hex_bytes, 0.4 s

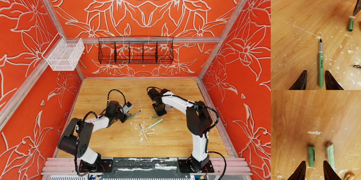R 166 828 457, 8 100 4, 34 1 -94, 32. L -56 818 461, 61 63 49, 60 3 -80, 33. Camera 877, -1 77 64, 100 1 0

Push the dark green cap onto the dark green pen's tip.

7FF7F6805800800800A4E8027F680A8087F0808A40
